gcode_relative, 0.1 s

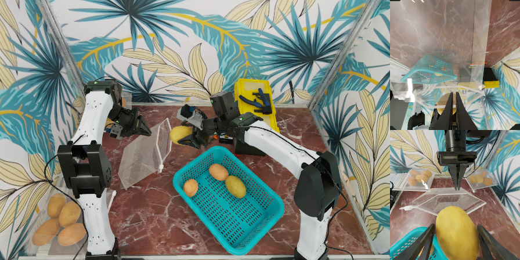R 381 88 242, 16 86 -49, 99 -13 9, 70. L 406 216 208, 3 -63 -78, 100 -1 4, 4. Camera -118 68 875, 63 -3 -78, -1 -100 3

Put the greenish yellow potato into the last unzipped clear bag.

T1 G91 G1 X2.3 Y9.1 Z-12.4 A-0.1 B0.3 C-0.6 S46.8
T2 G91 G1 X0.0 Y0.0 Z0.0 A0.0 B0.0 C0.0 S0.0
